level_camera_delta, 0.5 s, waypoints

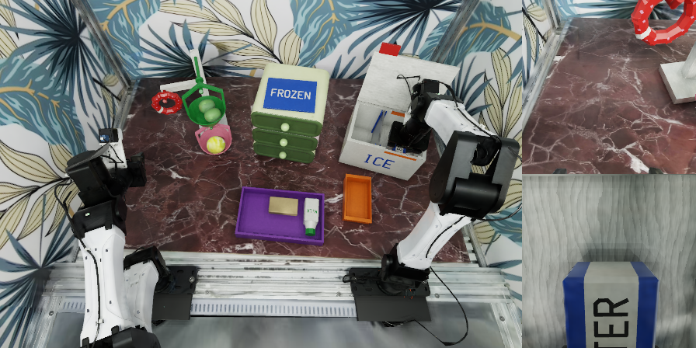R 407 759 504, 8 98 19, 94 -1 -34, 40. L -348 634 398, -7 48 87, 100 2 7, 44. Camera 844, -2 88 48, 100 2 0

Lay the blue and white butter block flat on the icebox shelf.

R500500500501499500515 L500500500500500500501
